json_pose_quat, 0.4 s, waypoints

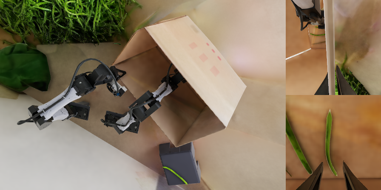R 413 -490 93, 47 -38 -80, -63 -77 0, 45. L 315 -156 341, 28 -53 -80, -64 51 -57, 8. Camera 372 -441 1367, -14 15 -98, 20 -96 -18
{"right": {"position": [0.413, -0.490, 0.093], "rotation": [0.107, 0.893, -0.319, 0.300], "gripper": 0.045}, "left": {"position": [0.315, -0.156, 0.341], "rotation": [0.024, -0.379, 0.869, -0.317], "gripper": 0.008}}

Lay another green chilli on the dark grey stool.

{"right": {"position": [0.437, -0.496, 0.089], "rotation": [0.113, 0.892, -0.304, 0.316], "gripper": 0.046}, "left": {"rotation": [0.025, -0.379, 0.869, -0.318], "gripper": 0.000}}
